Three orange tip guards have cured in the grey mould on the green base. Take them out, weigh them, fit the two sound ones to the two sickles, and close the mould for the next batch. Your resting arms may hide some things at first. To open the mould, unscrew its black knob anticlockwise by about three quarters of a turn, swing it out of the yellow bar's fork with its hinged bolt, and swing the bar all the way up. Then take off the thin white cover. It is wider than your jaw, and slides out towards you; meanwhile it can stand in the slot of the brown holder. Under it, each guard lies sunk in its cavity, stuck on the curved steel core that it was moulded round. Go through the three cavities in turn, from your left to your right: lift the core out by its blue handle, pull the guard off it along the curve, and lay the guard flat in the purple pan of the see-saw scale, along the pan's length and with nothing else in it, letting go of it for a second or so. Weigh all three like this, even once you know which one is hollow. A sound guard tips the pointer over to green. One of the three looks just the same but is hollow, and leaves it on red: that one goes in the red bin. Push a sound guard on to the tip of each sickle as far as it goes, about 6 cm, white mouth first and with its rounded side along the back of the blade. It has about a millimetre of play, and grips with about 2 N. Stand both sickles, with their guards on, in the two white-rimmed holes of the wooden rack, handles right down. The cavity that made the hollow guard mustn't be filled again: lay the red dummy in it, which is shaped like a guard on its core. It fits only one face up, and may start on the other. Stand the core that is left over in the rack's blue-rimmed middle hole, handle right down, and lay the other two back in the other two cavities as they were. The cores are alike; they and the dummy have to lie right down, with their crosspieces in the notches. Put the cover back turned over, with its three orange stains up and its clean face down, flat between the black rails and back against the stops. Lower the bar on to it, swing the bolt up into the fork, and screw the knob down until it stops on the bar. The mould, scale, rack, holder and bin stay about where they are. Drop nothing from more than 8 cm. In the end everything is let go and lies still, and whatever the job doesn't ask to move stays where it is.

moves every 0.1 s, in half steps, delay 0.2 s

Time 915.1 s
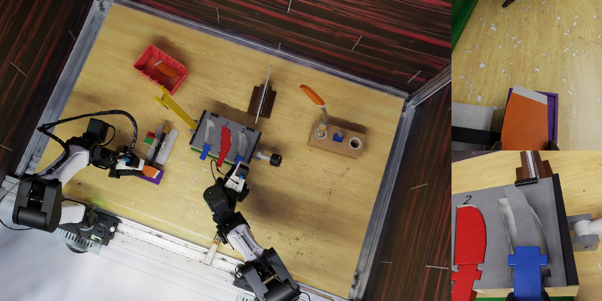C578 R503844313523545586591521464018 L429849311578559481476501403031

R500506496 L501530497
R499504498 L501526497
R499504498 L501520497
R499504498 L502514499
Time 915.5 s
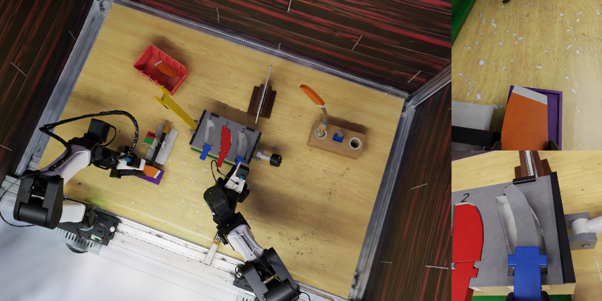C578 R503844312523545586591521464018 L430852311578559481476500403031

L501514497
L500514496
L500514496
L498512496
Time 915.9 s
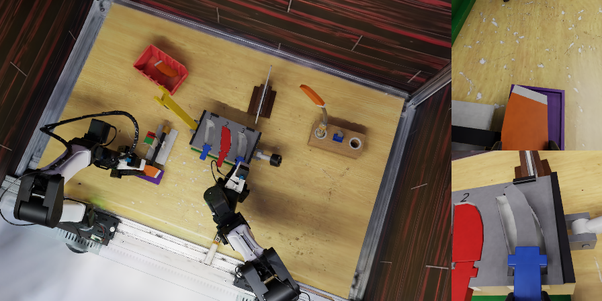C578 R503844312523545586591520465018 L430852311578559481476501403031

L497508499
L498506501
L498504501
L498504501
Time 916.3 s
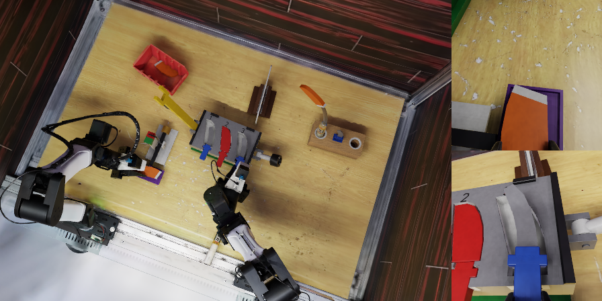C578 R503844312523545586591520464018 L430853311578559481475500403031

hold
hold
hold
hold
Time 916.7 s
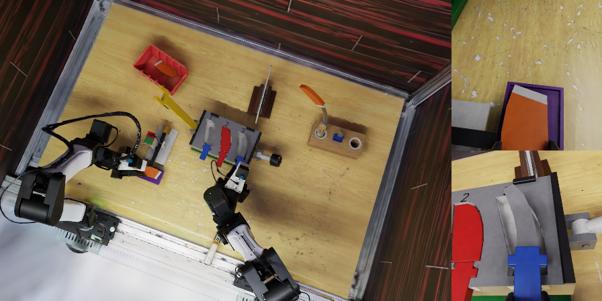C578 R503844312523545586591520464018 L430854311577560480475500403031

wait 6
R500502496 L500500500500498500514
R501504493 L500500500500498500513
R504504489 L500500500500498500512
R505504487
R506504489 L490478502502500504500
R507504490 L483456506503500507500
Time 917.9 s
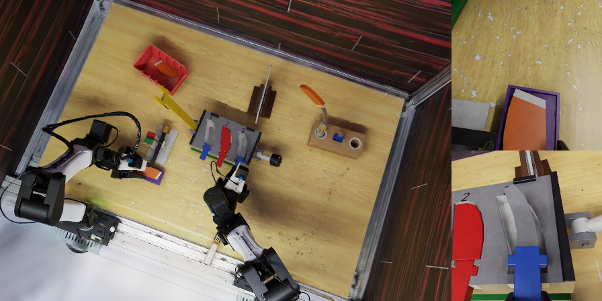C578 R503844312523545586591520465018 L430854311577560481476500403043

R508500494 L479446507507502525500
R508500494 L480446509512502541500
R508500494 L478460501511504559500
R508500494 L477472493508502571500
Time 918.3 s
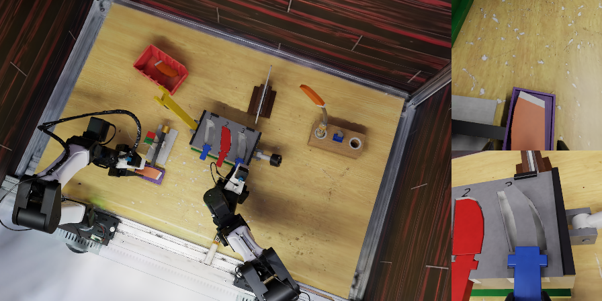C578 R503845311522545586592520466018 L428848313574566483476503403043

R508500494 L475488494502498556500
R506500495 L474498496500492538500
R508500494 L475504498497492521500
R508500494 L485500500499494512500
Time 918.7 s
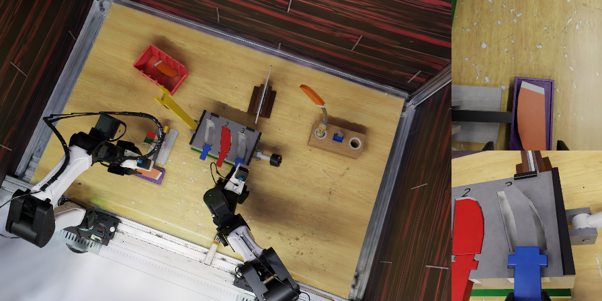C578 R503845311522545586592520466018 L428843313553583486470502404043

R508500494 L492496502500496504500
R508500494 L497494503
R506500495 L499492503
R508500494 L502492504
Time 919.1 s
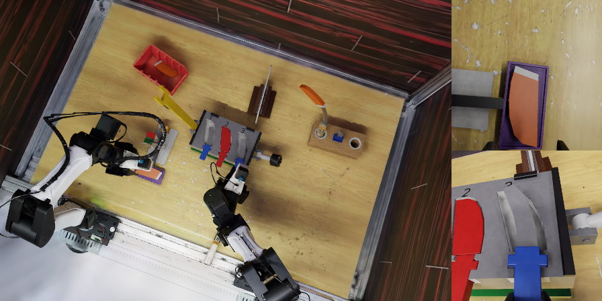C578 R503845311522545586592520466018 L425845312548587485473498404043

R508500494 L502492504
R508500494 L502496504
R508500494
R508500494
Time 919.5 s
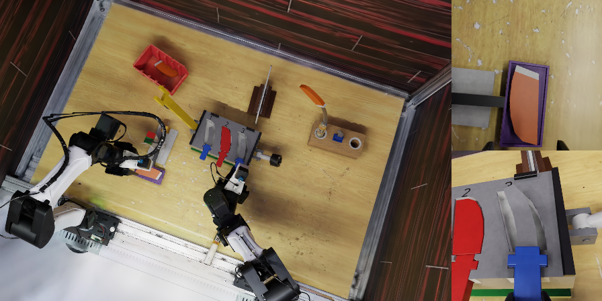C578 R503845311522545586592520466018 L425844312548587486474499404043

R508500494
R506500495494502496490 L506526499512500497500
R507502497488504492490 L510548498522502495500
R507502497485504491490 L509558496525500493500
R507504497482504490490 L514554502525500493500
R507504497483504492490 L519544513525500493500
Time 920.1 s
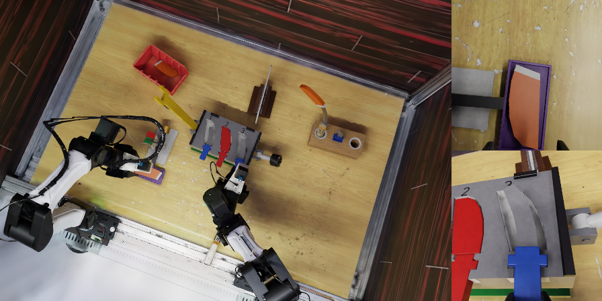C578 R503845311523547585592518465018 L425848311549587490474503404043

R507504497485504491490 L520536515523500492500
R507504497486504493490 L517532514519500494500
R507504497489504494490 L513522514515498495500
R505504498489504494490 L512518512512498497500
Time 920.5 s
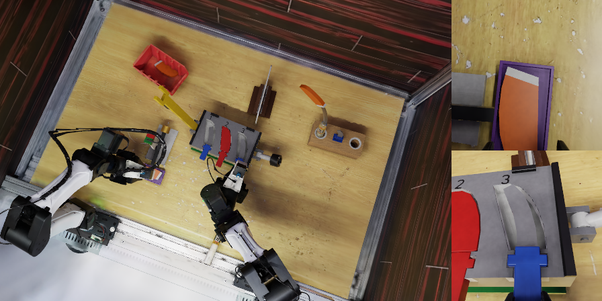C578 R503845311525551582592513464018 L426854310551586497473513404043

R505504498487504495490 L512518508507500497500
R505506498486504493490 L512522503
R505506498485504491490 L511526499
R505506498488504492490 L510524498
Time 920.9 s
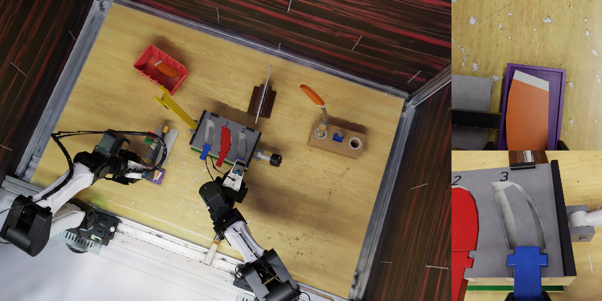C578 R503845311527554580592510463018 L428856312553585501474518405043

R506510499482504490490 L505520498
R504510500480504489490 L504514498
R504510500482504490490 L500514496
R504506500489504494490 L499516494
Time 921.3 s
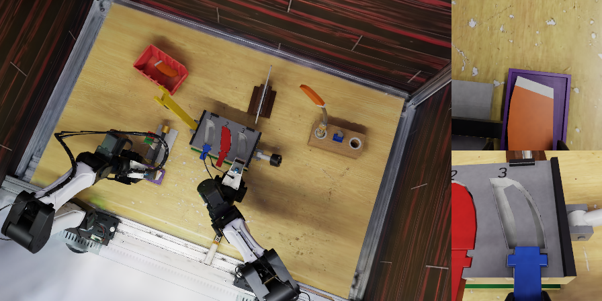C578 R503846311529557577592505462018 L429857312553585502474518405043

R504502500492504497490 L499516494
R504502500495502498490 L499512494
R504502500 L499506498
R504502500
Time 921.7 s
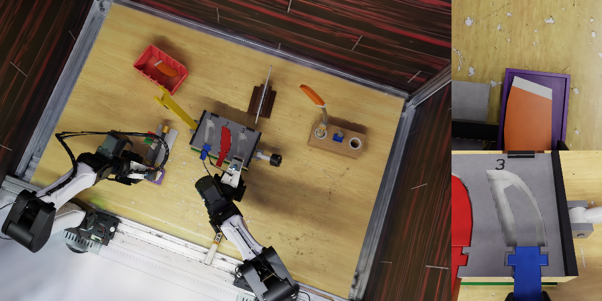C578 R503846311531560574592500461018 L429859312553585501474518405043

hold
hold
R500502500498502501520 L499502498501500502460
R500502500498502501520 L499500498501500502460
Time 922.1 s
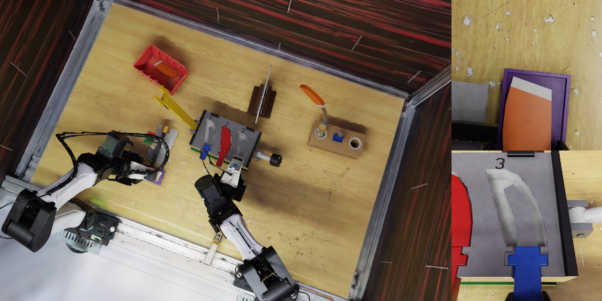C578 R503846311531561573592499461018 L429859312553585502474518405043

R500502500500500500518 L500500500500500500469
R495492509506500504500 L500500500500500500469
R492486512509500505500 L500500500500500500469
R492486512509500505500
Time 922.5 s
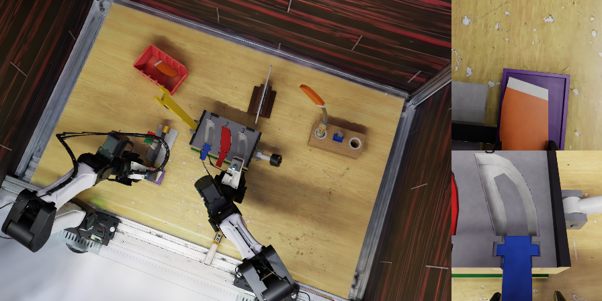C578 R504848309533564570592495461037 L429859311553585502474518405031

R492488512509500505500
R489468494506500504500 L500486500
R484450479 L500472500
R481444449494498507500 L500472500
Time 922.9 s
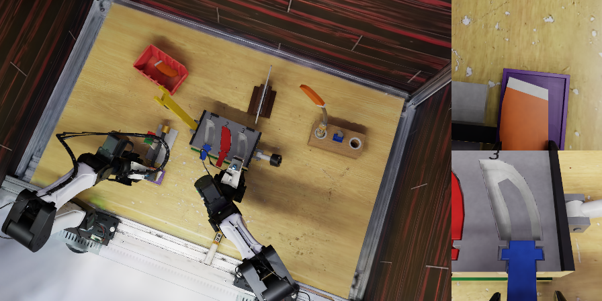C578 R503848310532563571592498461037 L429859311553585502474518405031

R477442429488494512500 L503474503
R480466397473492517525 L504482505
R478492374457490522525 L505486506
R476510357444492521514 L506484508
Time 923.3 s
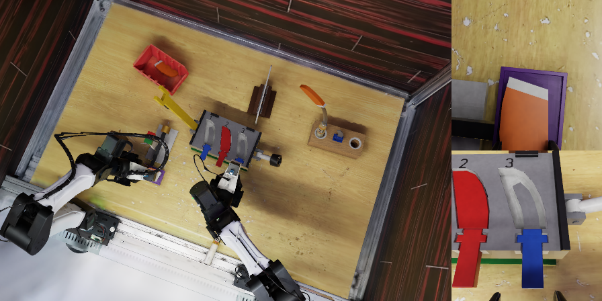C578 R499839304526564572593503463042 L429858311552585502474518405031

R475516349437494522500 L506484508
R477516343431498518500 L506486508
R482514339430502514500 L504490505
R485510337429510508500 L503494503
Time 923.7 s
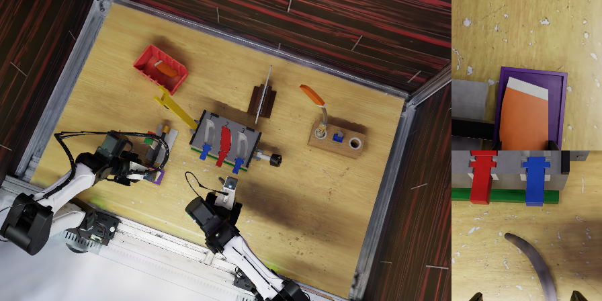C578 R493838287512581558594508468061 L429857311552586501474517405031

R487508337429514504500
R500506379447514500500
R514506421464512494500
R522506457479510492500
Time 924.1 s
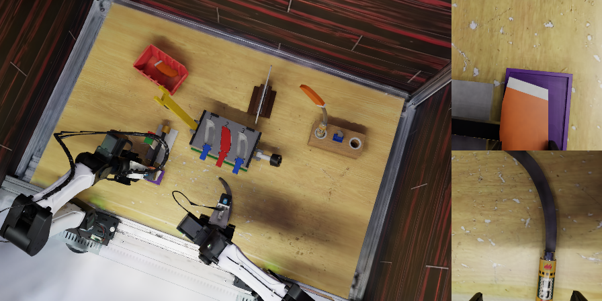C578 R486839266505595531594507466061 L429856311552585502474518405031

R521502473486504493500
R515500480490502493500
R514500483492500493500
R512500488493500494500
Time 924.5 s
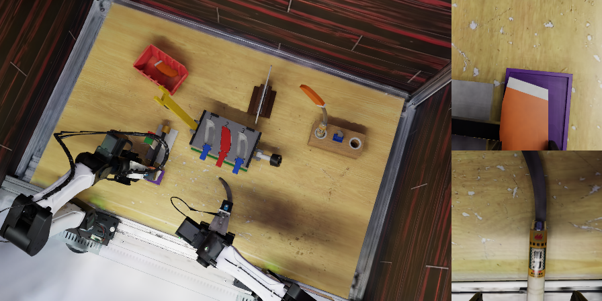C578 R486840260505597522592503462061 L429856311552585502474518405031

R507498492
R503498497
hold
hold
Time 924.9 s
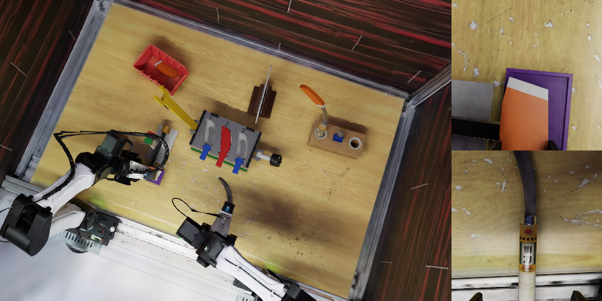C578 R488840258508598519592500461061 L429856311552585502474518405031

hold
R497516497491500504500 L502470499
R495532494480502509500 L504440498
R494536492478500510500 L504436498
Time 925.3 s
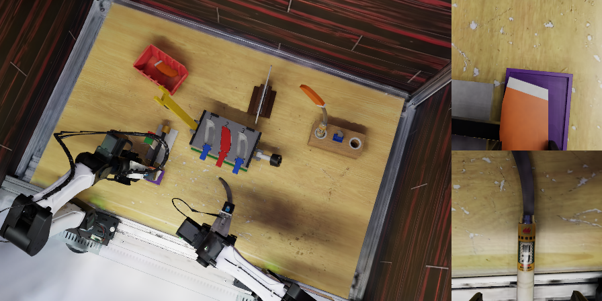C578 R488840258508598518592499461061 L429856311552585502474518405031

R494544487473500512500 L525450488495502502490
R494550481469498514500 L545474473484502507490
R494546483474498514500 L545488473482502508490
R493544484475496513500 L552494483484498509490
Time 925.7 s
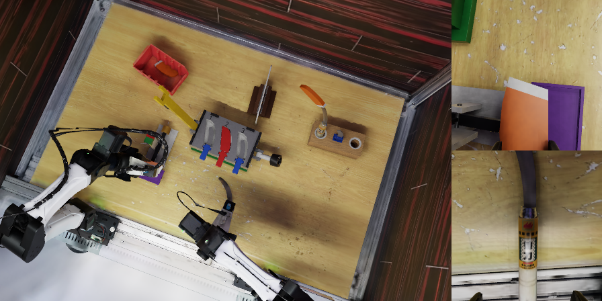C578 R487844257504600507591499459061 L433844313555583503472522406031

R491542484476496515500 L557500489485496511490
R491544484474498514500 L571500487485498511490
R494548483479498512500 L575498490487496510490
R493546484483496510500 L575498492490494511490
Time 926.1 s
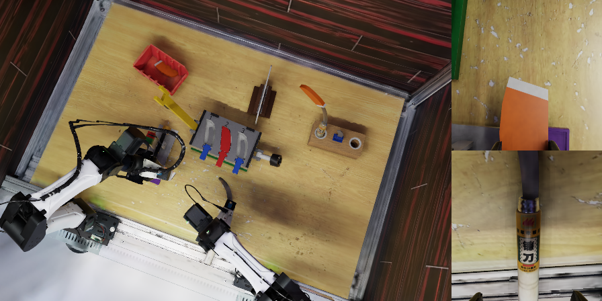C578 R486850256498600494591499458061 L444842308553585494467513406031

R493542485489496509500 L570498494490494511490
R496532491493498508500 L548502500493494510490
R499530494496498506500 L536506501493494510490
R499526494 L529508500496494511490
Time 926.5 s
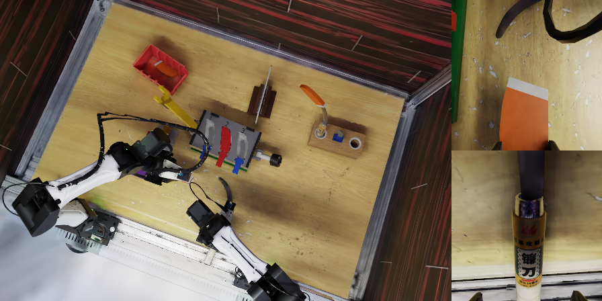C578 R486856254495599486591498459061 L458839305551585487465507407031

R501528493 L530508499496498511490
R503526492 L529510500497498508490
R503522492 L521510502497498508490
R505520491 L513512500497496508490
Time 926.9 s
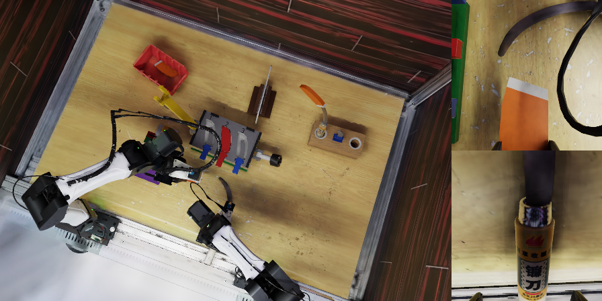C578 R485858254494599485591500459061 L464838305549586485465503406031

R505520491 L513512500497498508490
R507520490 L513512500499498507490
R506520489 L514512502499498507490
R504518489 L512512501499498507490
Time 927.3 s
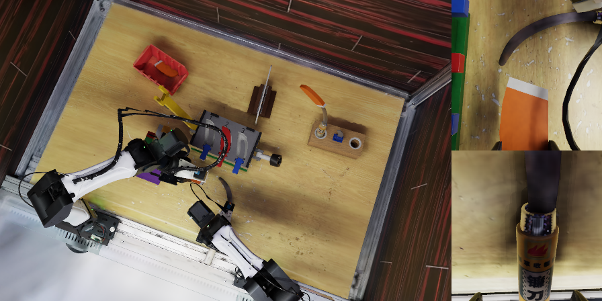C578 R485860254493599486591500459061 L467838304548586483465501406031

R505516491 L506512504499498507490
R507514490 L502514504501498506490
R507512490 L497514503501498506490
R508510490 L497514503501498506490
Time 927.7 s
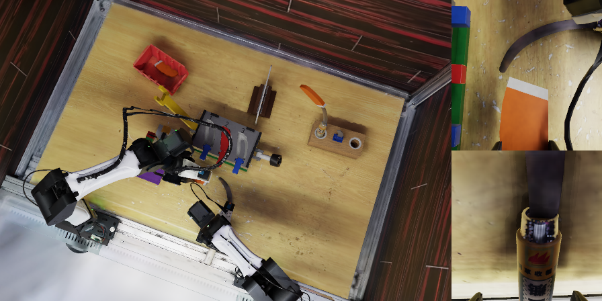C578 R485861254493599486591501459061 L470837304548586482465500406031

R507510490 L497514503501498506490
R505508491 L498514505502500505490
R502504495 L498512505
L498508505
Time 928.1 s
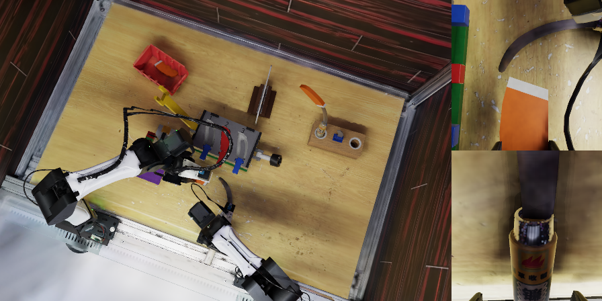C578 R485862253493599485591500459061 L470838304547586482465500406031

L499504503
hold
hold
hold
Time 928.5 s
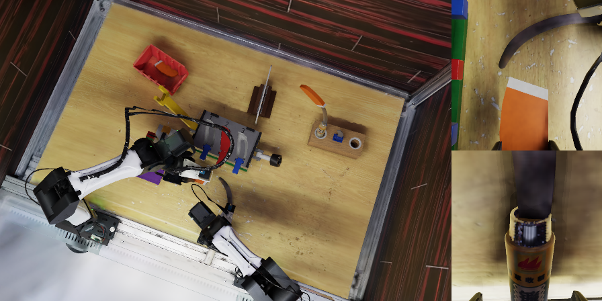C578 R485862253493599485591500459061 L469839304546587483466500406031

R502500499500500500460
R502502499500500500460
R502500499500500500460
R500500500500500500477
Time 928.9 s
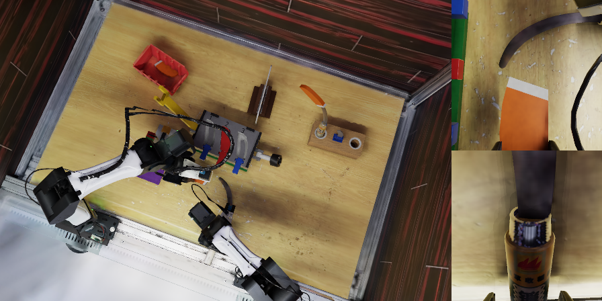C578 R485862253493599485591500459034 L469839304545587483466500406031

R500500500500500500478
R500500500500500500478
R500500500500500500478
R500478500
R500454500
R500432500
R495416504
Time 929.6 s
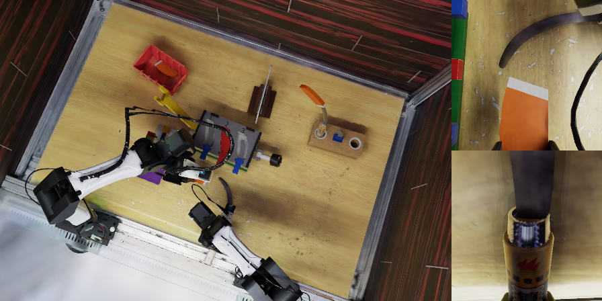C578 R486862252494598484591499459022 L469839304545587483465500406031

R497434503
R502460499
R506480495
R501484497
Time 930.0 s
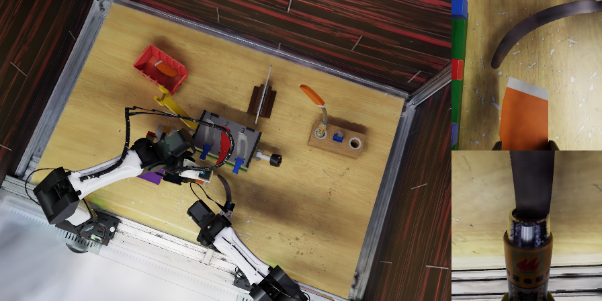C578 R485853253493599485591501459022 L469839304545587483465500406031

R496484502
R495486504
R496486506
R494488507
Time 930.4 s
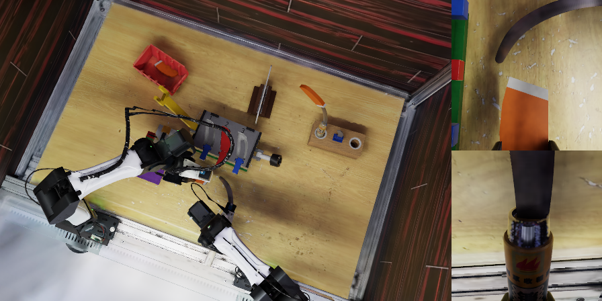C578 R486853252495598483591498459022 L469839304546587483465500406031

R497492503
hold
hold
hold
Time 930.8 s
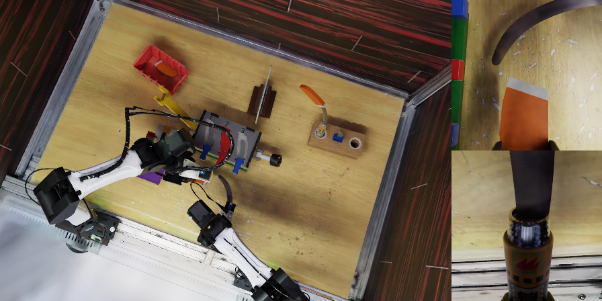C578 R485851253493599484591500459022 L469839304546587483465500406031

R523482498519482502490 L504466533521488497490
R548462495535464504490 L509430568543478493490
R570458532547458501490 L516394598561468490490
R581470571547460492490 L518366617571460483490
R583492605543464483490 L515358625574454479490
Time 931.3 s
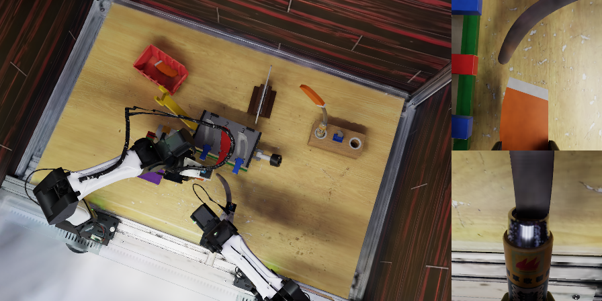C578 R488846253488599495594509468022 L470837308545589493469509405031

R581504619542462481490 L510364627572448480490
R573498627545460484490 L507374622567446478490
R570494633549458487490 L507374618564444475490
R570490633551458486490 L503396589549456478490
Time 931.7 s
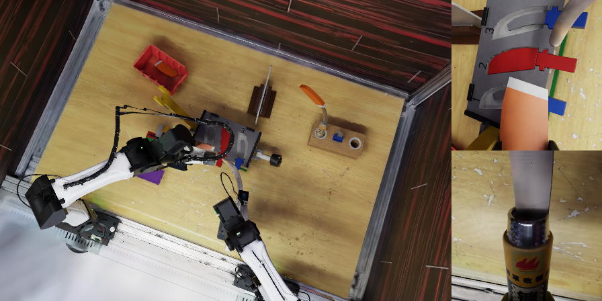C578 R501842266492599514598511481022 L474820324550581530487542410031

R568486634551460486490 L500414564535468480490
R568482634549460487490 L497438541523478483490
R566478635549462487490 L497452528516484486490
R540480603537468490490 L508458518513490490490
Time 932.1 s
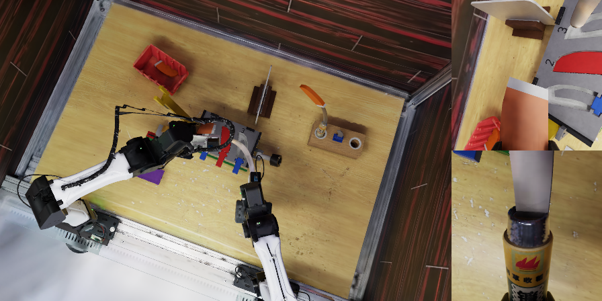C578 R514840284494594533600507496022 L475810335548570554503560420031

R512478574530476493490 L521462512509494491490
R495480551523482498490 L531464510508498494490
R491484537518488501490 L535474508507498497490
R493488532514494502490 L519486509506496499490
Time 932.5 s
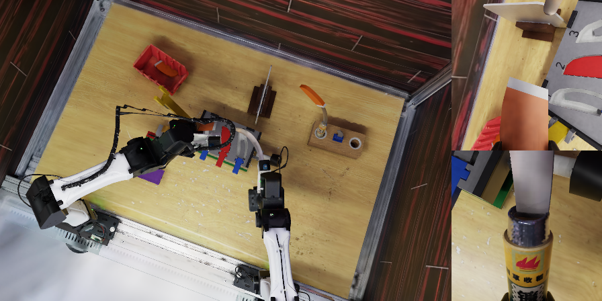C578 R522839294495590544600502507022 L477807336548567556505562422031

R494490529512496501490 L506488508504496500490
R496492524510498502490 L498484510505494498490
R498494519507498501490 L497480512505494498490
R499494512 L497480512505494498490
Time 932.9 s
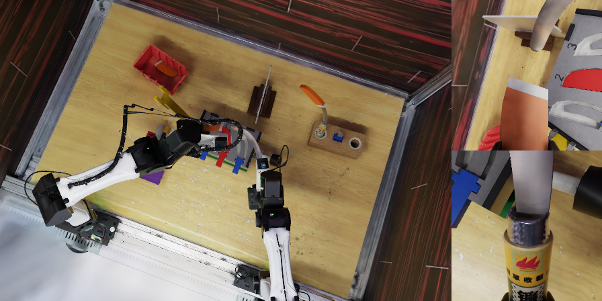C578 R521838297494588547599501511022 L480807335549567556504562422031

R499496507 L497480512505494498490
L497484512505494498490
L497490508504496498490
L498494505
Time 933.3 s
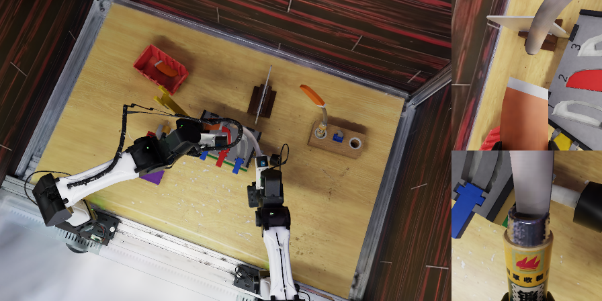C578 R521837299493587550599501512022 L480806336548566557505563423031

L499496503
L501496502
L501496502
L501496502
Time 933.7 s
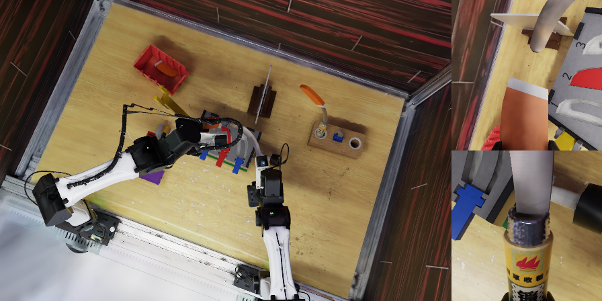C578 R521837299493586550599501512022 L480805337548566559505564424031

L501496502
L502496499
L502496499
L502496499
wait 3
L505496498
L510494493500498500490
L509496496
L509502491
L510512489499496507490
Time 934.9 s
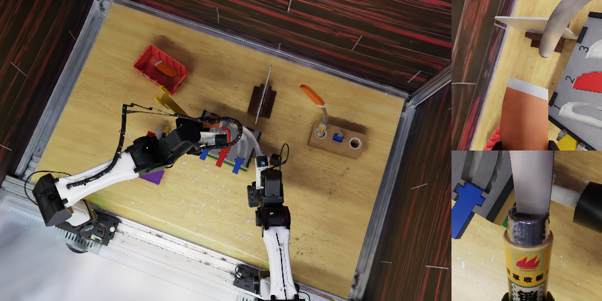C578 R521837299493587549599501512022 L481803337549564559507565424031

L507516490498496510490
L503518492498498510490
L496522495497498508490
L495522498497498508490
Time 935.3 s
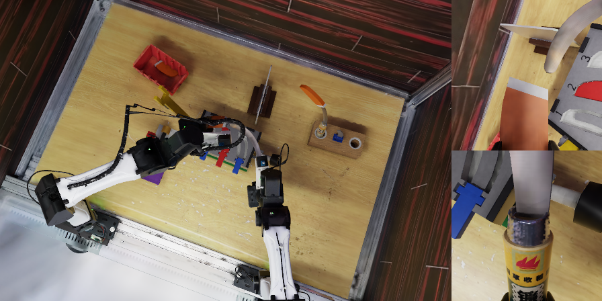C578 R521837299493587549599501512022 L483801336549563560509565425031

L495522498497498508490
L495522498497500508490
L497520497499500507490
L498516496499500507490
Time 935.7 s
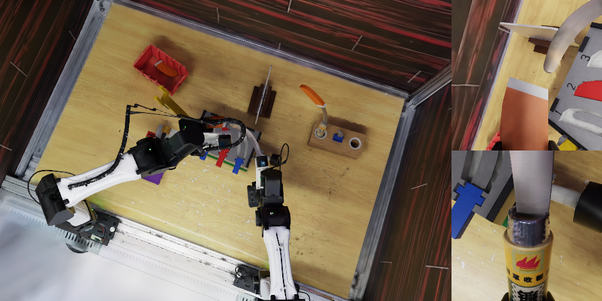C578 R521837299493587549599501512022 L483802336548563560509565425031

L498512496
L498508496
hold
hold
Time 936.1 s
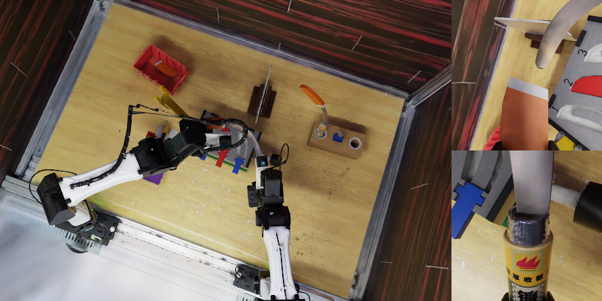C578 R521837299493587549599501512022 L483804336546565560507565424031

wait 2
L505498498
L510500498
L514500496501502502490
L516502497
L513496499
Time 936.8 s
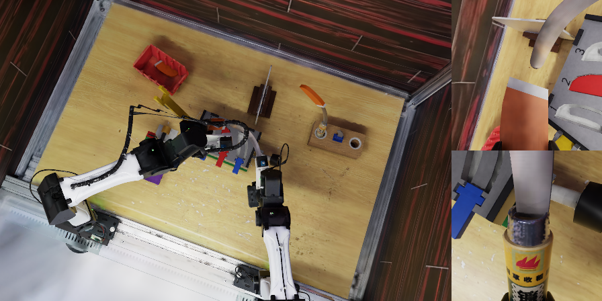C578 R521837299493587549599501512022 L483804335546566560506565424031

L507494501
L503492503
L503492503
L503492503
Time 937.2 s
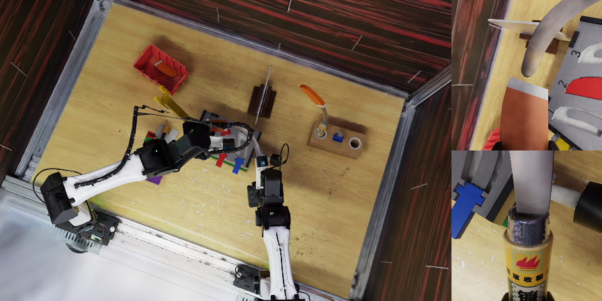C578 R521837299493587549599501512022 L484805334545566559505565424031

L503494503
L503494503
hold
hold
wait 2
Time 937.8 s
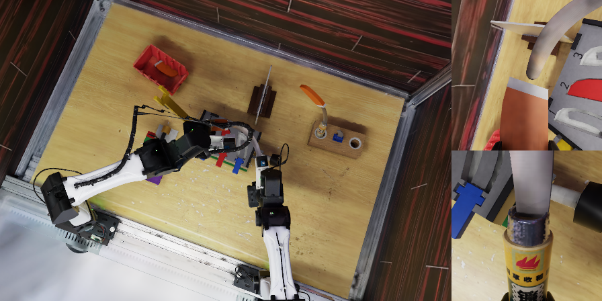C578 R521837299493587549599501512022 L485804335546566560505565424031

L501500502503500503490
L501502502504500505490
L503502501502502505490
L504502498
L505502498
L505502498
